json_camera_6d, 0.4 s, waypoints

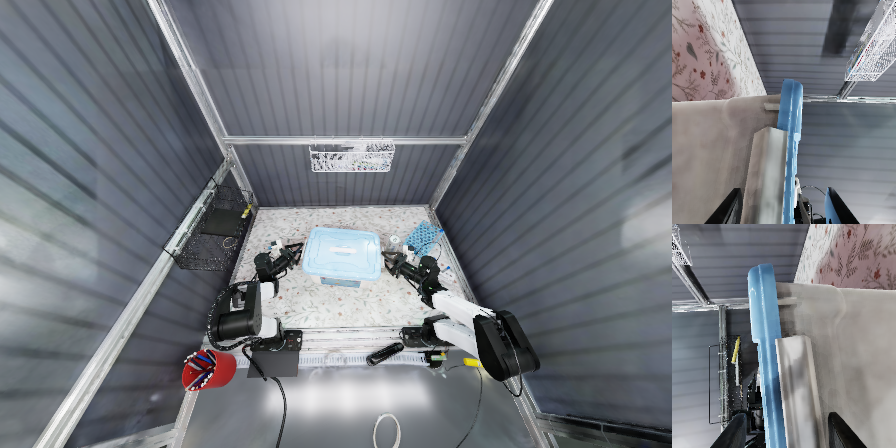R 211 146 825, -74 -39 55, 13 72 68, 49. L -157 110 850, 67 -53 52, 4 -67 -74, 49. Camera 902, 0 -63 -77
{"right": {"position": [0.211, 0.146, 0.825], "rotation": [0.662, -0.574, 0.483, 0.130, 0.722, 0.680], "gripper": 0.049}, "left": {"position": [-0.157, 0.110, 0.850], "rotation": [-0.738, -0.517, 0.433, 0.040, -0.674, -0.737], "gripper": 0.049}}

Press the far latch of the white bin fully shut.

{"right": {"position": [0.208, 0.130, 0.810], "rotation": [0.653, -0.582, 0.485, 0.128, 0.715, 0.687], "gripper": 0.049}, "left": {"position": [-0.155, 0.101, 0.837], "rotation": [-0.727, -0.527, 0.441, 0.046, -0.677, -0.734], "gripper": 0.049}}
